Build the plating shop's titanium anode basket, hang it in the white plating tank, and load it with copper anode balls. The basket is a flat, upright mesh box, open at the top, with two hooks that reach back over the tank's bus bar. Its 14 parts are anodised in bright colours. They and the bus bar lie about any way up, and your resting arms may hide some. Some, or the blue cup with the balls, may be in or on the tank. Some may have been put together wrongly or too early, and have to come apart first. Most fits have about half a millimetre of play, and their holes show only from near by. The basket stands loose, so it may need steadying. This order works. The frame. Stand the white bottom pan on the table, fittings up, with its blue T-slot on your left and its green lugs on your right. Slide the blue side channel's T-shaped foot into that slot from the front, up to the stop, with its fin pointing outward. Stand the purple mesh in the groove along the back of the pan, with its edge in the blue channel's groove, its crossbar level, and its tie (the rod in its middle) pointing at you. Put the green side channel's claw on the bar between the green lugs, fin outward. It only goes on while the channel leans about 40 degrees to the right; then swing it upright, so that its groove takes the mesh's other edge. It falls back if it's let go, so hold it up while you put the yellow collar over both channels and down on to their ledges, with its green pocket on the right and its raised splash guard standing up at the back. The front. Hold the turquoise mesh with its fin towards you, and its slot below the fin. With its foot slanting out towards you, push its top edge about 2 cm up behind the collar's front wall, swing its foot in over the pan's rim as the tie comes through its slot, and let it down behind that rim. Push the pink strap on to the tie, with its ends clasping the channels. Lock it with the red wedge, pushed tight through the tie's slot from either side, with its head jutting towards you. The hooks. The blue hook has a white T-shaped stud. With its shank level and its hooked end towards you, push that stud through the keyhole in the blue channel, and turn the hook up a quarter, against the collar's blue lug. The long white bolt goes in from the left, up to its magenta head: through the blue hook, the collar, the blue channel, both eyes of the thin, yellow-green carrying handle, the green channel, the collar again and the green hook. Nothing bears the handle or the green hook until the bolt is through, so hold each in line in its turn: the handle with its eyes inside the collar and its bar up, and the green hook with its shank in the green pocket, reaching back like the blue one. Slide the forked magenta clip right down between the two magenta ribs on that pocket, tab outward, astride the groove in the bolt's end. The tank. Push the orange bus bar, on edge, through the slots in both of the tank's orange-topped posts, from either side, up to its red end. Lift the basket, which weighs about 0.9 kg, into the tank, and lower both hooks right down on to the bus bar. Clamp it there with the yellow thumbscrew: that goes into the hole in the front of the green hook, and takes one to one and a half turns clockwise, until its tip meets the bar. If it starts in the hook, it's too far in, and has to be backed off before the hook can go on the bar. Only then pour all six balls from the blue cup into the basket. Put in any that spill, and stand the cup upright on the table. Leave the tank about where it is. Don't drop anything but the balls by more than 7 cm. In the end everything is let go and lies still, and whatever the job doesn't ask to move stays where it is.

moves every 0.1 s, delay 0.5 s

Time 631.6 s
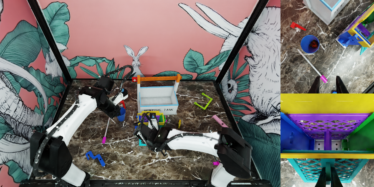C550 R517701350497576565600502502007 L472679367531592525571496429025

hold
hold
hold
hold
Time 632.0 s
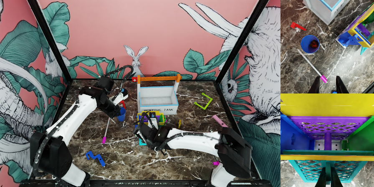C550 R517700351497576565600501503007 L472679367531592525571496429025

R499497501
R499494503
R499492504500500500494
R499491504
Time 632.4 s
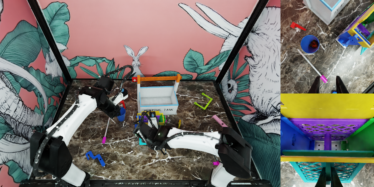C550 R517699351498576565600501502007 L472679367531592525571496429025

R500494503504500500494
R501497502507500500494
R501498502511500500494
R502499503514500500494
R500500502516500500494
R500500503518501501494
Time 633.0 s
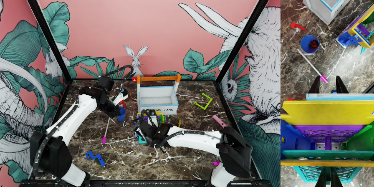C550 R517697353498576565600501502007 L472679367531592525571496429025

R500499504520501501494
R500498505521502501494
R500496505521502502494
R501496506521502502494
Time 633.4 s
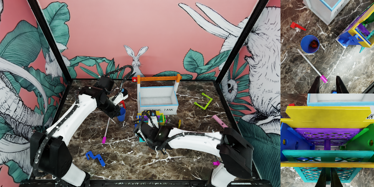C550 R517697353498571571600500502007 L472679367531592525571496429025

R501497505521502502494
R500498505521502501494
R500499504520502501494
R500500504518502501494
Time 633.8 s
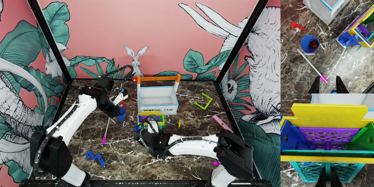C550 R517699353497559581600500503007 L472679367531592525571496429025

R500500503517502501494
R500499503517502501494
R501500501516502501494
R501500501516501502494
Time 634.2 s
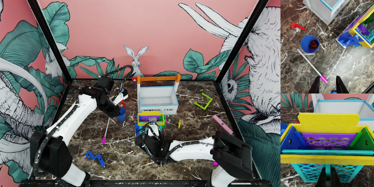C550 R517698354496544590600500504007 L472679367531592525571496429025

R501499500512501502494
R501498499508501502494
R501498498505501502494
R502499498503501502494
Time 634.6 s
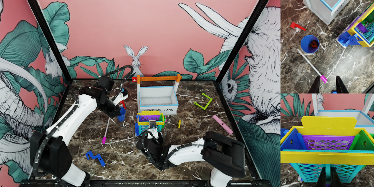C550 R517699355497530595600499503007 L472679367531592525571496429025

R502501498502501502494
R502502498502501502494
R502502498
R502502499
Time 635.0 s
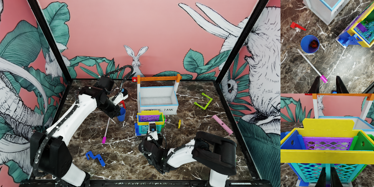C550 R517699356497521598600499503007 L472679367531592525571496429025

hold
hold
hold
hold
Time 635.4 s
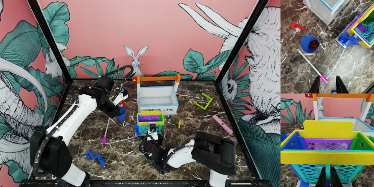C550 R517699356497519598600499503007 L472679367531592525571496429025

R501503500
R500506500
R500508500
R500510500
